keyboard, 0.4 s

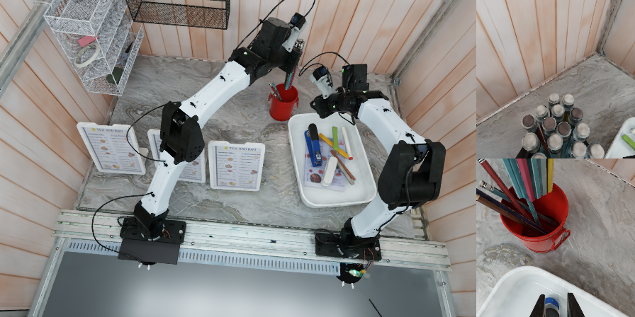R 272 759 602, -35 74 57, 84 -1 54, 18. L 186 625 690, 62 43 65, 73 0 -69, 31. Camera 921, 2 89 46, 100 -2 0

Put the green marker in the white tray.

R> d1 f1 x1 L> d1 f13 w2 x31
